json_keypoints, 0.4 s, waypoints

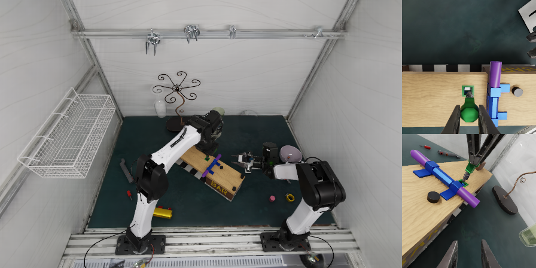R 350 -123 110, 32 91 -28, 86 -15 48, 27. L 356 14 171, 19 -17 -97, -62 -78 2, 21. Camera -135 66 887, 64 -2 -76, -2 -100 1
{"right": {"points": [311.6, -231.5, 143.8, 329.1, -119.2, 98.6, 369.9, -126.3, 121.5]}, "left": {"points": [333.2, 34.8, 286.4, 343.7, -2.0, 170.9, 369.0, 29.9, 170.2]}}

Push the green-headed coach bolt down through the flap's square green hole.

{"right": {"points": [309.0, -231.8, 141.0, 325.7, -119.6, 95.1, 367.3, -126.6, 118.2]}, "left": {"points": [332.5, 34.0, 288.3, 349.7, 7.0, 172.2, 362.1, 22.6, 172.1]}}
